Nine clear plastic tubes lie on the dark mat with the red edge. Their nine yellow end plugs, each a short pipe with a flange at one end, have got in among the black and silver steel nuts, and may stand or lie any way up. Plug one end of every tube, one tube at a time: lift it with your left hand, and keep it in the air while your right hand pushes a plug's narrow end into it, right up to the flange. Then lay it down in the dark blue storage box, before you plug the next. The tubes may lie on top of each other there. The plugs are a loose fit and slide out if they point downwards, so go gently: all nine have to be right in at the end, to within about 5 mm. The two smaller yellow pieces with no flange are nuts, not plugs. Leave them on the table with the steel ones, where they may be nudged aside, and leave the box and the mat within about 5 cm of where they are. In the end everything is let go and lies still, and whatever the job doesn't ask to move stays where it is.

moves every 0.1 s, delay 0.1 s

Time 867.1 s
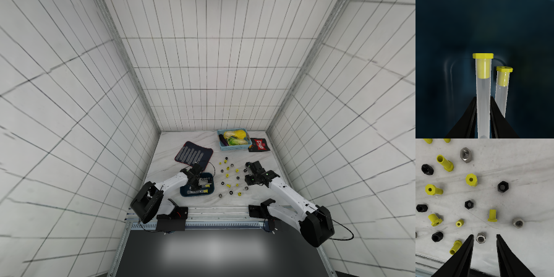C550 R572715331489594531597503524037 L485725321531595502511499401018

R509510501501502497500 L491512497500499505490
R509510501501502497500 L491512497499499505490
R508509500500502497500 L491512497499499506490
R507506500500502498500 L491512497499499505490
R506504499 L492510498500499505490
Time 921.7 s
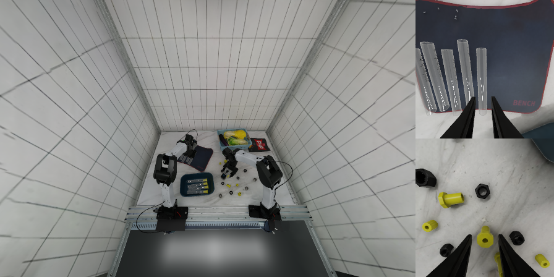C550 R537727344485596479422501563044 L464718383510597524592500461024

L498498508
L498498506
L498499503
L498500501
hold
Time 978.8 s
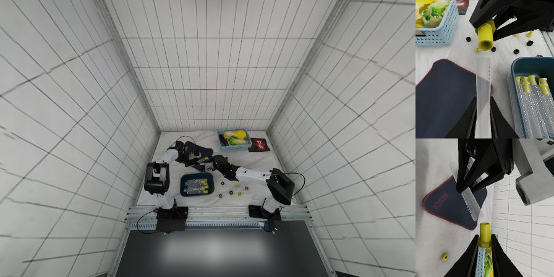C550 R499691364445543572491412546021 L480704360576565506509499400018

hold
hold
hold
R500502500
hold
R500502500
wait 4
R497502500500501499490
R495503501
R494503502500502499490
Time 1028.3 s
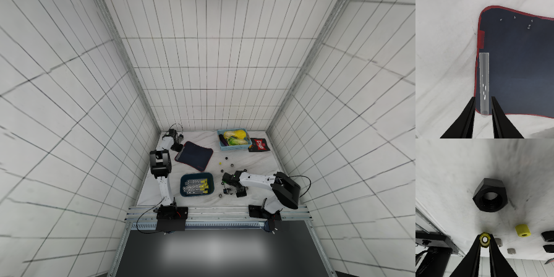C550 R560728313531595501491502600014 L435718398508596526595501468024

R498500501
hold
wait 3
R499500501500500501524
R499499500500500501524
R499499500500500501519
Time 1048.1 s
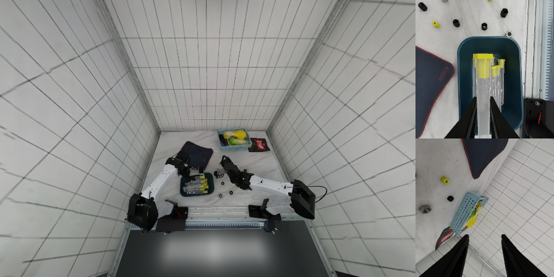C550 R531686359485537592444420523053 L477702326544590500506496400018

R532499499500510500500 L490530504503495515490
R528500499499510500500 L491527507503496513490
R526501499499509500500 L491525507502496511490
R522501498500507500500 L492523506502497509490
R518499498500506501500 L492521505502497507490
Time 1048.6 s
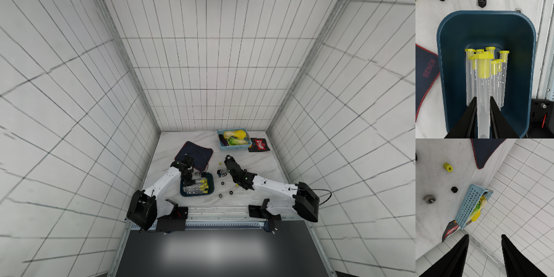C550 R537685359492538592445421528053 L476710324533595500509497400018

R516498498501505501500 L493519504502498506490
R515499498501505501500 L493518504501498505490
R515499499501505501500 L494518504501498505490
R515499499501505501500 L494517503501499505490
R512499499500504501500 L494516503501499505490
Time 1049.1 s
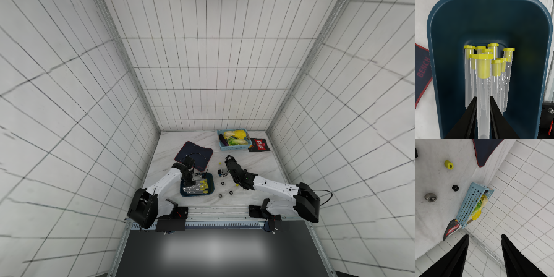C550 R539685359493538592446421529053 L475714324531595501509498400018

R508500499 L494513503501499505490
R504501499 L494511503501499505490
R502502500 L493510502501499505490
L493510501501499505490
L493510501500499505490
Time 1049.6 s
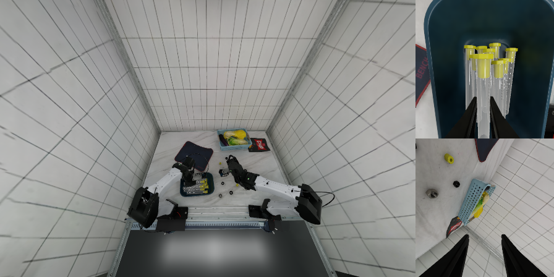C550 R542685359496538593448420530053 L476716325531595502510499400018

L494508500500499504490
L496505501
L498502501
hold
hold
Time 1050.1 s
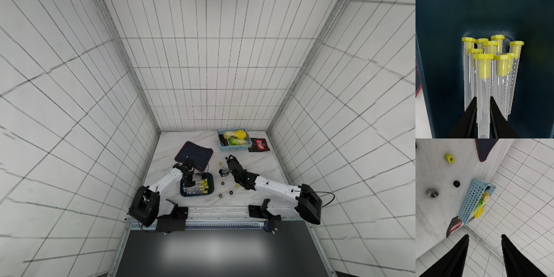C550 R542685359496538593448420530053 L474718325527596502510499401018

hold
hold
L500499500500500500514
L500498500500500500506
L499488500
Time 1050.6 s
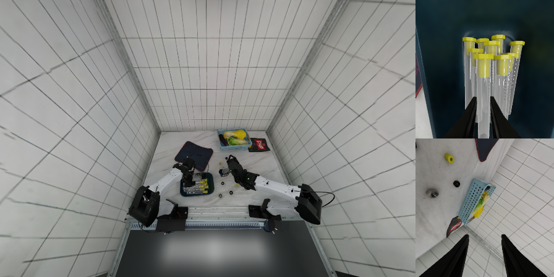C550 R542685359496538593448420530053 L474718325527596502510499401024

L498477499
L497466500
L497460502
L496460499
L493463496
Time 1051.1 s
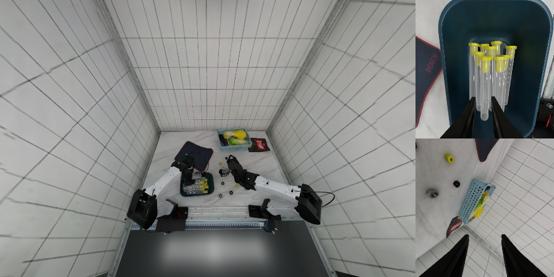C550 R542685359496538592448420530053 L474710326527596503511501401024

L493474495
L494484495
L496493495
L497495497
L498494500
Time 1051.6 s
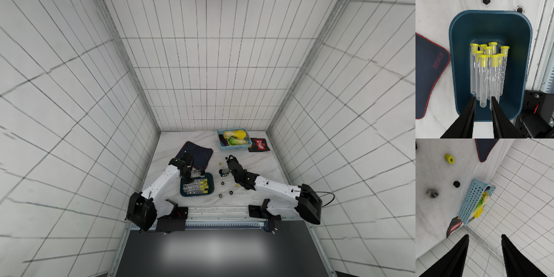C550 R542685359496538592448420530053 L473703325526596501511499401024

L499494501
L500495502
L501497501
hold
hold
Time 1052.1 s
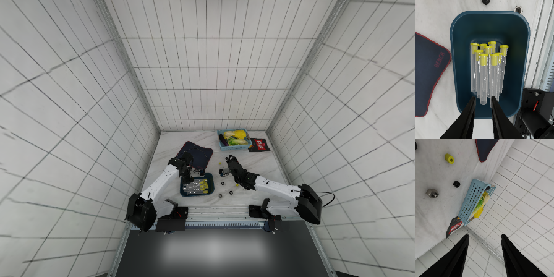C550 R542685359496538592448420530053 L472702325526596502510499401024

hold
hold
hold
hold
hold
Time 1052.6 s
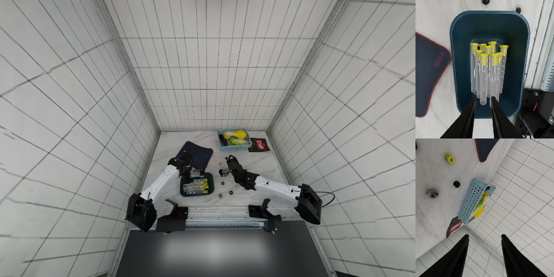C550 R542685359496538592448420530053 L472702325526596502510499401024

hold
hold
hold
hold
hold
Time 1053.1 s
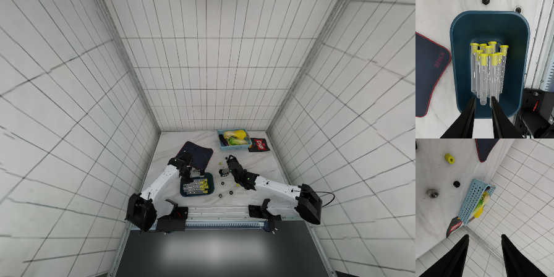C550 R542685359496538592448420530053 L472702325526596502510499401024

done
